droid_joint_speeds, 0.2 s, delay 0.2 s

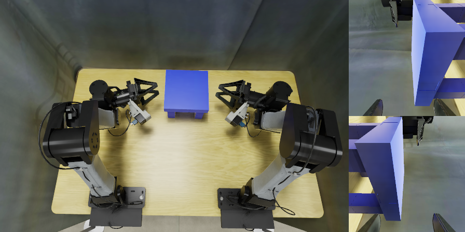R joints -12 113 39 70 -86 -94, 362 -135 143, 27 96 0, -1 1 100, 60. L joints 6 114 38 75 79 91, 367 100 141, 29 -96 0, 1 1 -100, 59. Camera 39 25 781, 33 1 -94, 1 -100 0

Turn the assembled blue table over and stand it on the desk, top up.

[0.00, 0.05, -0.01, 0.25, 0.00, 0.14, 0.35, 0.00, 0.00, 0.00, -0.01, 0.00, 0.01, 0.35]
